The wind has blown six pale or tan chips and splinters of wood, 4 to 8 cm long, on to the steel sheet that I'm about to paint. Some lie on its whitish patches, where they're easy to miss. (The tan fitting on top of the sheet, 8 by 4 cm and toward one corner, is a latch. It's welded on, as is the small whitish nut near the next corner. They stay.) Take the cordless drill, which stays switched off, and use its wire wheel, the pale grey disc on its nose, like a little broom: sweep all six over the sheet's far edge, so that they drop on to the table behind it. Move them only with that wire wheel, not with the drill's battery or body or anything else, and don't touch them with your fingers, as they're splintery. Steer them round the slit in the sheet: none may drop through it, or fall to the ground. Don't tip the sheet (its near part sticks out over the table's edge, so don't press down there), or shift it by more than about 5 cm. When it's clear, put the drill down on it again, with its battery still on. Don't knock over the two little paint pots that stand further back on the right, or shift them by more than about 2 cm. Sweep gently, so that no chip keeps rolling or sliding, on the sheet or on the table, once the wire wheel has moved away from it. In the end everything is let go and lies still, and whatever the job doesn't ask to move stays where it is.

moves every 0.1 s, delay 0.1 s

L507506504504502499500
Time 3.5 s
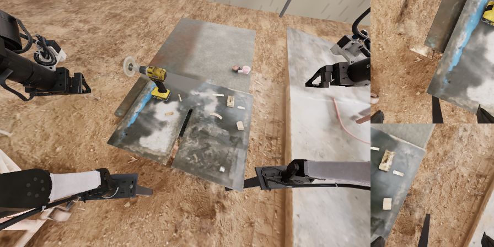C561 R619583338498589546600499506092 L406585329497591542600499509092

L515512508508503498500
L525518510512505497500
L533517510516506496500
L530513506514505495500
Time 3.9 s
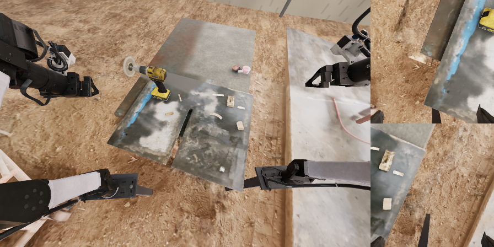C561 R619583338498589546600499506092 L411592335500585553600498503092

L530515506513505494500
L531517510514505494500
L531518509513505494500
L531519510512505494500
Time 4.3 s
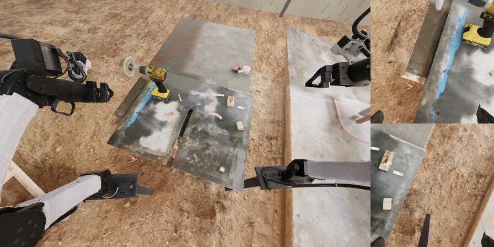C561 R619583338498589546600499506092 L421599339507575566600494496092

L531520512513505494500
L530521512512505495500
L529522511512505495500
L528521513513504495500
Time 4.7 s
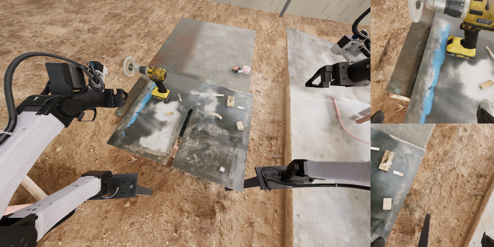C561 R619583338498589546600499506092 L431606346516562577599491487092

L529523514512504495500
L528524515511504496500
L526528516510504497500
L525532516509503497500
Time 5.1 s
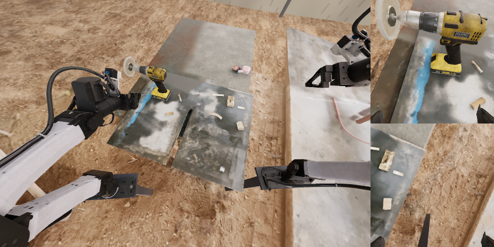C561 R619583338498589546600499506092 L442612352525545586597489478092

L517525510504502498500
L516524510503501499500
L515518513506501498500
L516520512506502499500
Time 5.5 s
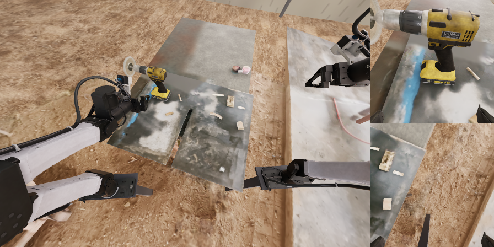C561 R619583338498589546600499506092 L449618358529535589596489473092

L513522508503501499500
L511517507503501499500
L509512506503501499495
L507511504502501500495
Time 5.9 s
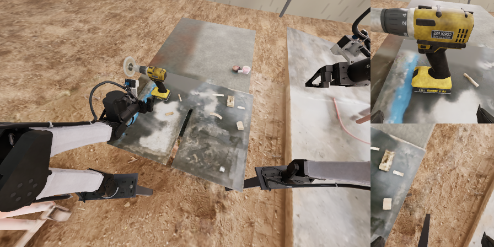C561 R619583338498589546600499506092 L453623361532530590595489470090

L506510503
L506508503501500500500
L506507504502500500500
L506507504502500500500
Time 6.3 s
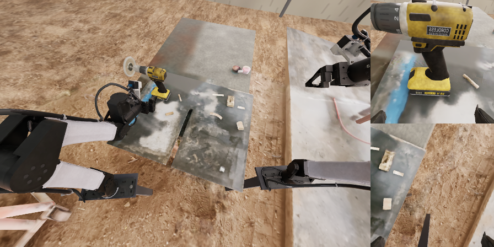C561 R619583338498589546600499506092 L455625362533528590594490469087

L505507503501500500500
L503505501
L502502500
hold
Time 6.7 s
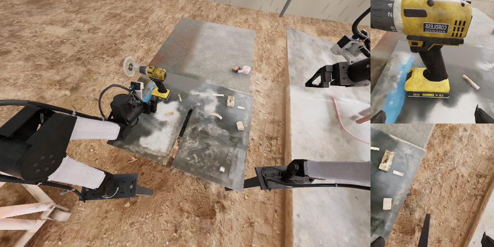C561 R619583338498589546600499506092 L456627363533527590594490468087

hold
hold
hold
hold
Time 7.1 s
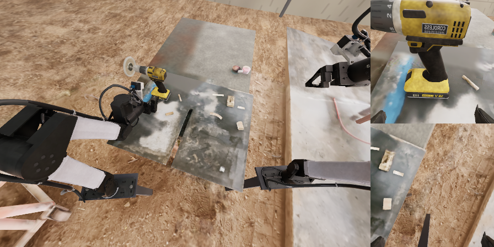C561 R619583338498589546600499506092 L456627363533527591594490469087

hold
hold
hold
L502503507503500499495
L505505513505500498495
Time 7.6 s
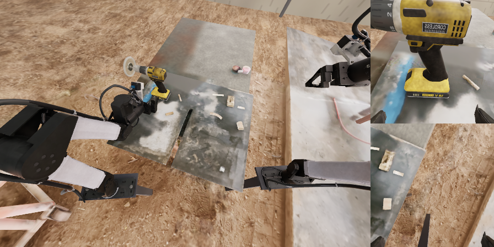C561 R619583338498589546600499506092 L456627364533524591594490469085

L507513521507500498500
L510512528509499497500
L512509535509499497500
L512505537508499497500
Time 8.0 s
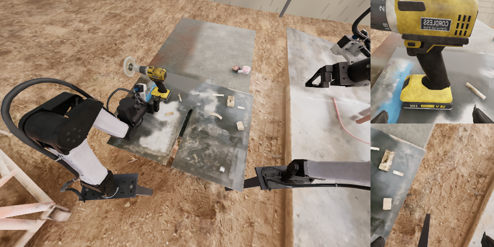C561 R619583338498589546600499506092 L459633370533516593594490468083

L511498537507499497492
L510495533505499498492
L508492525504500499500
L507492522503500499495
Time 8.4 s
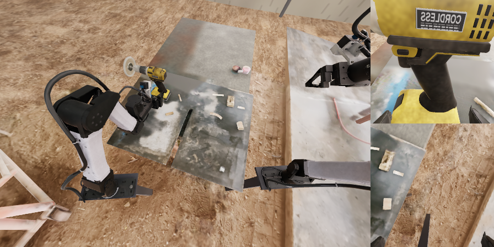C561 R619583338498589546600499506092 L462634380533511594594490468076

L507495520501500499495
L507496519
L506495516
L504495512
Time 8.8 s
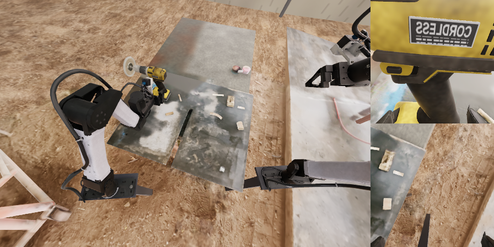C561 R619583338498589546600499506092 L464634384533511594594489468071

L503495512
L504496513
L504495514
L504495514
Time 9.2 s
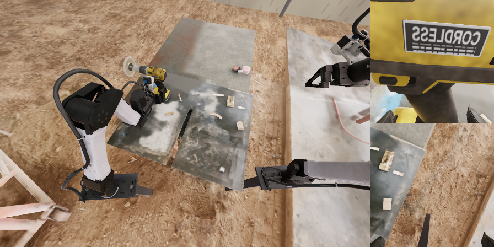C561 R619583338498589546600499506092 L464635387533511594594489468071

L504495512
L503495509
L502495507
L502495506
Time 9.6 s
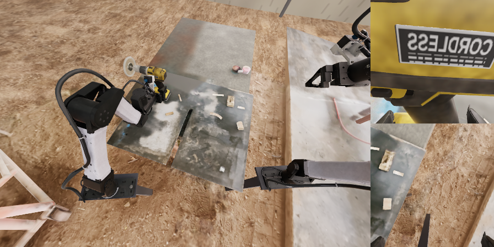C561 R619583338498589546600499506092 L465635388533511594594489468071

L502495506
L502495506
L501496505
L501498503
hold
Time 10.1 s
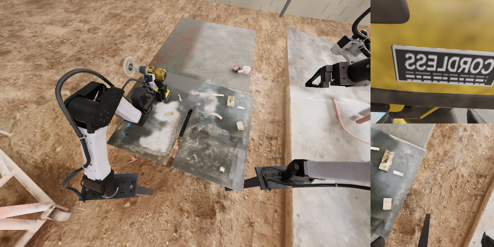C561 R619583338498589546600499506092 L465633389533510594594489468071

hold
hold
hold
L500500500500500501460
L500500500500500500460
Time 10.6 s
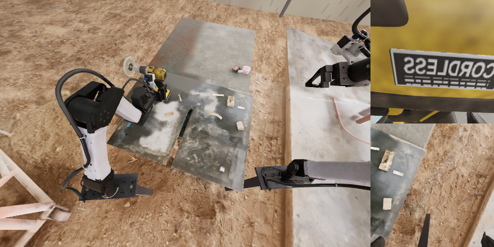C561 R619583338498589546600499506092 L465633390533510594594489468051

L500500500501500500460
L498500501501499500460
L498500501501499501460
L498500501500499501460
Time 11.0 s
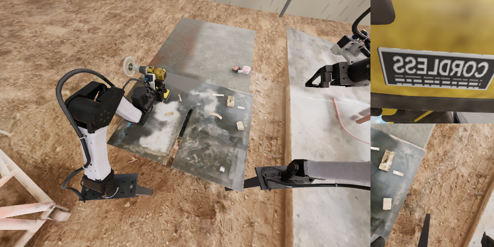C561 R619583338498589546600499506092 L466633389533510594594489468043

L498486499499501503490
L499472497498502505490
L501451493497505509490
L504432488498508512490
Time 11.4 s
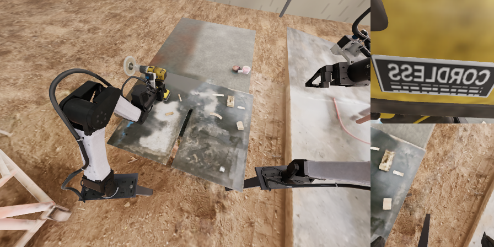C561 R619583338498589546600499506092 L466633389533521592594490469043

L507425483502512515490
L508427490510511511490
L508428499518509506490
L510421498517511508490
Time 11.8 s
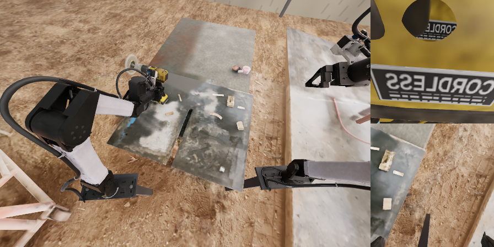C561 R619583338498589546600499506092 L466632383535539585593495463043

L508421499517509507490
L507422501519508504490
L507422507522506501490
L506423508522505499490
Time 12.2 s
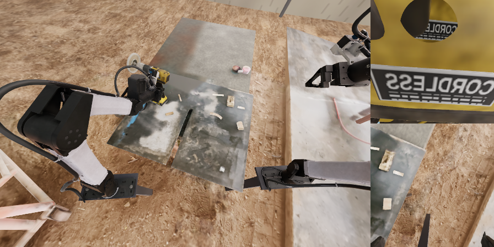C561 R619583338498589546600499506092 L467632381537545581591499459043

L505423508521504499490
L505423508521504499490
L505424508521503498490
L504426509520502496490
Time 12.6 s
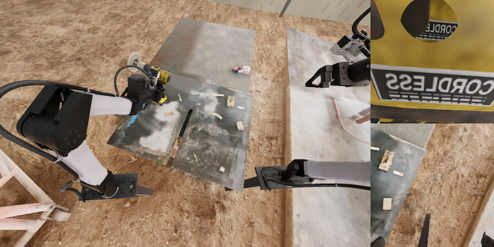C561 R619583338498589546600499506092 L467631380538545581590503456043

L504429509518501495490
L507435499512505500490
L509447487505508507490
L510468476499510512490
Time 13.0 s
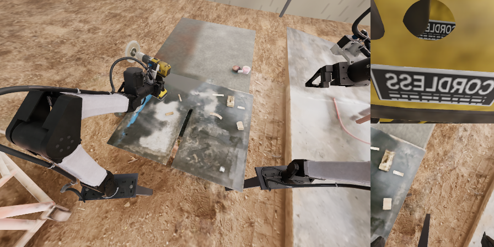C561 R619583338498589546600499506092 L468616381540539583588509453043

L513487473496512515490
L516500471493513517490
L517504471492513518490
L516500472494513517490
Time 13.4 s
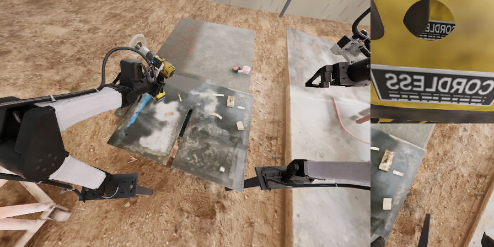C561 R619583338498589546600499506092 L471616371541555572578519441043

L514493474496512516490
L512489475497511516490
L511490475497511516490
L510493475496510517490
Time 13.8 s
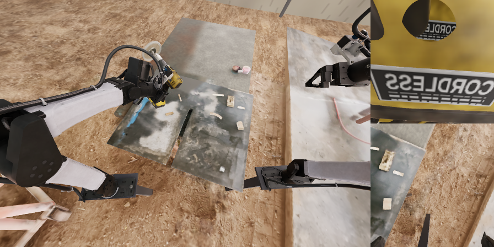C561 R619583338498589546600499506092 L477617361541569560563526427043

L509499474494510518490
L508503473493510519490
L508506474493509519490
L508510474492509520490
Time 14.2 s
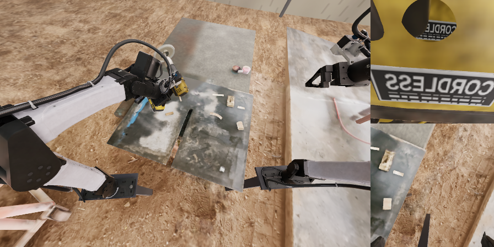C561 R619583338498589546600499506092 L481615351535580549546531417043

L507515474490508521490
L506523474488508523490
L505532476487507524490
L503541475486507526490
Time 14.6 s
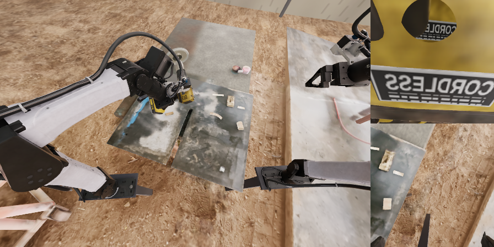C561 R619583338498589546600499506092 L485611341527588540527533410043

L501545474486507527490
L500548475486506528490
L498550476487506528490
L495552480488504526490
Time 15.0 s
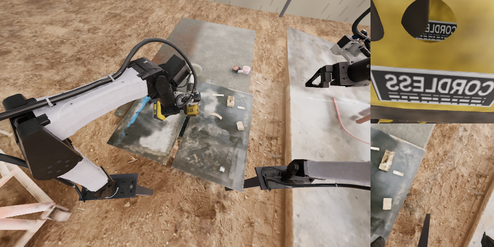C561 R619583338498589546600499506092 L490618333514595528508527404043

L490552484490503524490
L486549487491501523490
L482545488492499522490
L481538490493497519490
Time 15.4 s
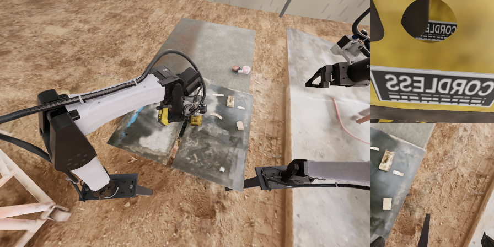C561 R619583338498589546600499506092 L493626329506597523498523403043

L480535490493497518490
L480534490494497518490
L480536490494497518490
L479538489493497519490
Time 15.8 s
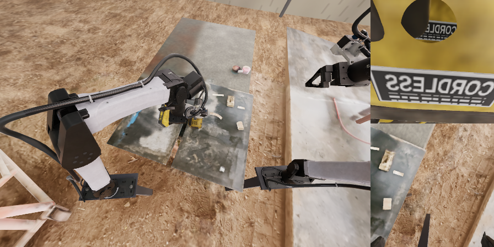C561 R619583338498589546600499506092 L494628329504598522495522403043

L479538489493497519490
L478538489493497519490
L478535489494496518490
L477532490494496517490
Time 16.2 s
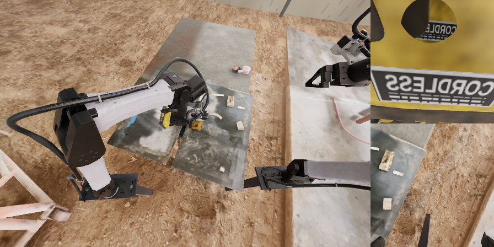C561 R619583338498589546600499506092 L494631328501598520493520402043

L477530491495495516490
L476529491495495516490
L476529491495495516490
L476529491494495516490
L476529491494495516490
L478527491495495514490
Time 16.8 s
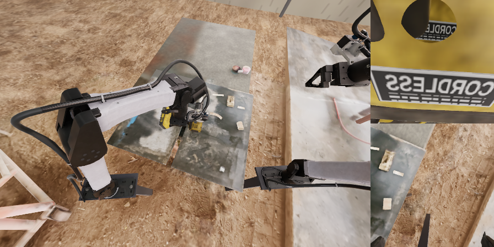C561 R619583338498589546600499506092 L493634327496598518492518402043

L484519494497496510490
L488511495498497506490
L491507495498498505490
L493506495498499504490
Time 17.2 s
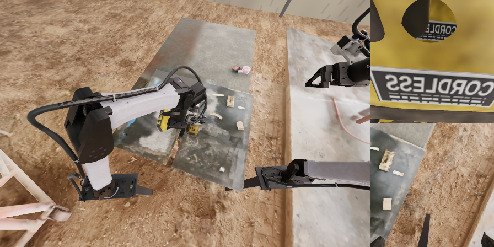C561 R619583338498589546600499506092 L490637327489598517494516401043

L495505496
L497504497
L499502499
hold
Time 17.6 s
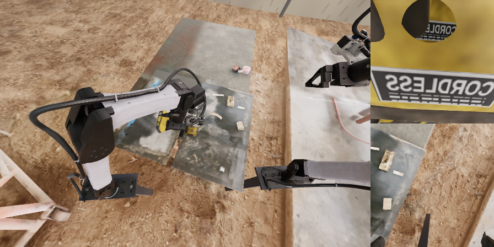C561 R619583338498589546600499506092 L489639326486598515494515401043

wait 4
L500507500501500501490
L500515500501500503490
L500515499501500503490
L499516499501500503490
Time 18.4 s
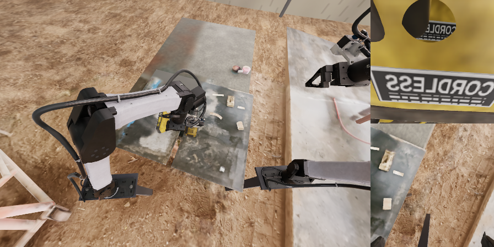C561 R619583338498589546600499506092 L489642326484597516493515401043

L499514500501500503490
L500513501
L499512502502499502490
L498508501
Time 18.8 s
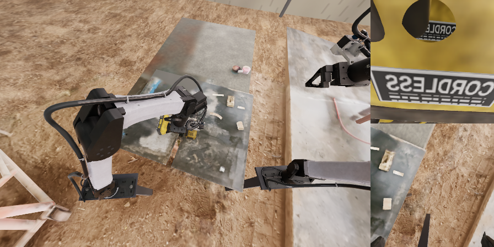C561 R619583338498589546600499506092 L489646325483597516492515401043

L498507500
L499508501
L499509501
L498510501
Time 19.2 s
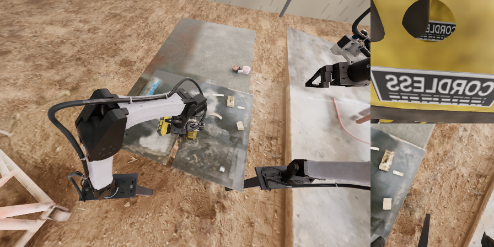C561 R619583338498589546600499506092 L489648325482597517493516402043

L498508500
L498505501
L498504501
L498504500
L498504501
L498504501
L498504501
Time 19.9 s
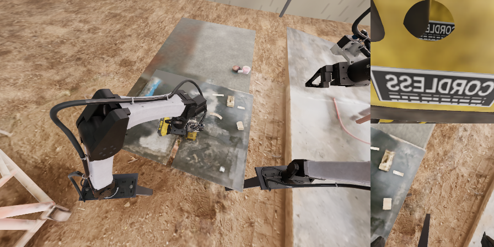C561 R619583338498589546600499506092 L489649325482597517492516402043

L498504500
L498504500
L498504500
L499504499
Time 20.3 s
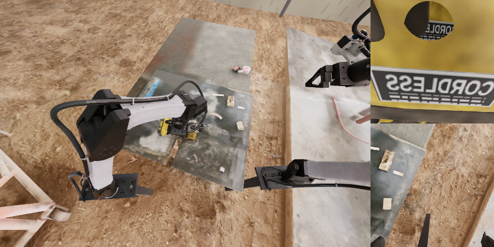C561 R619583338498589546600499506092 L489649325481596518492517402043

L499504499
L499504499499499500527
L499504499499499500527
L498504499498499500522
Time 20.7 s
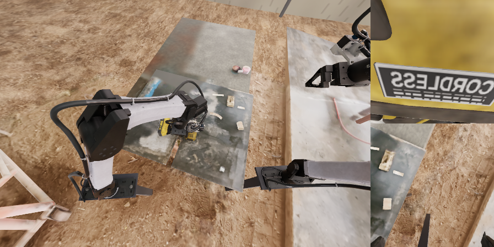C561 R619583338498589546600499506092 L490649327482596522493521403068

L495504491494500501500
L497505491494501501500
L498505492494501500500
L499504494495501500500
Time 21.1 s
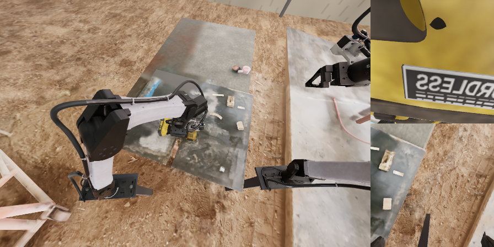C561 R619583338498589546600499506092 L489649327481596521493520402068

L499504495496501500500
L500503497
L500503498
L500488499
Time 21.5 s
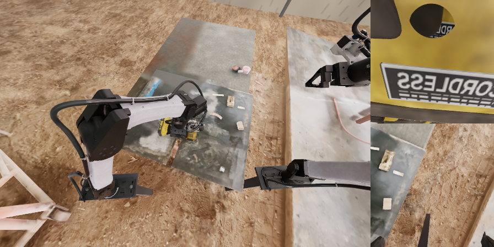C561 R619583338498589546600499506092 L489649326482597518493517402068

L499474499
L503459503
L510448509505500495500
L510444509506499494500
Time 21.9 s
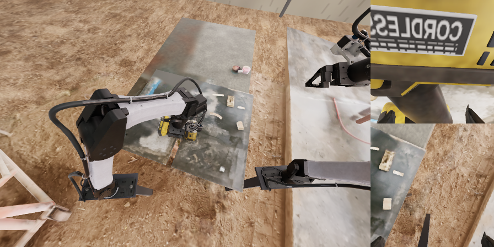C561 R619583338498589546600499506092 L486642323476596513492512401068

L504442509507496492500
L498443508507493491500
L492444508508491491500
L497459507507493492500
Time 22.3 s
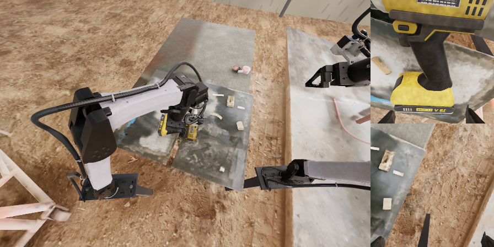C561 R619583338498589546600499506092 L484628324478597514496514401068

L491464506508489491500
L482466505508484490500
L481469504507485491500
R488503499500496500500 L475472502507482491505
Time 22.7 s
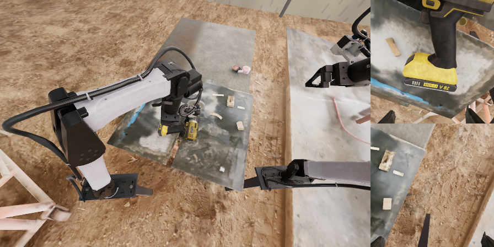C561 R619583338498589546600499506092 L479618326484597518509519402068

R476505498501492500500 L472478500506480491505
R464508496502488500500 L470482500506479492500
R460508494502487500500 L472481500507481491500
R460507493502487500500 L476483500506483492500
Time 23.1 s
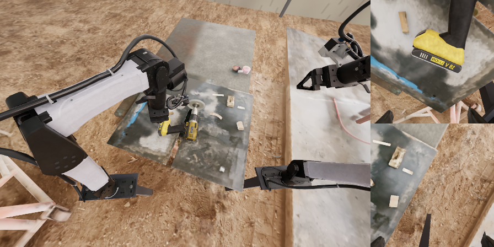C561 R609585338491588546598500520092 L469613326486597518528522407073

R461509494502488499500 L478484501506483492500
R461510494502488499500 L479485502506483492500
R461511494502488499500 L479486501506484492500
R475507495502493499500 L486488502505488494500
